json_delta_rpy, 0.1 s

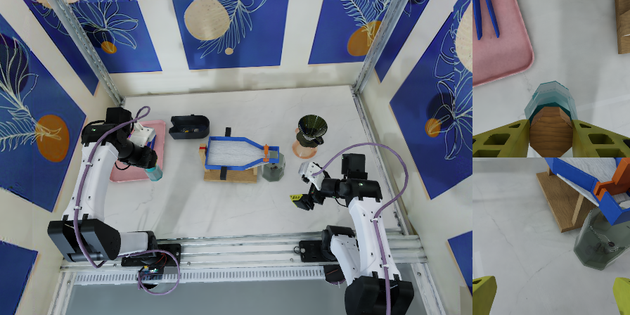R 176 -196 163, 37 75 -55, 91 -42 4, 85. L 261 295 207, 27 -9 -96, -24 -97 2, 28. Camera -177 -33 935, 52 4 -86, -1 -100 -5

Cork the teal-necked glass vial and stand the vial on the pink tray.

{"right": {"position": {"x": 0.5, "y": 0.0, "z": 0.0}, "rotation": {"roll": -0.1, "pitch": -0.1, "yaw": -0.1}}, "left": {"position": {"x": 20.8, "y": 15.5, "z": -3.8}, "rotation": {"roll": -0.1, "pitch": -0.1, "yaw": 3.4}, "grip": 0.17}}
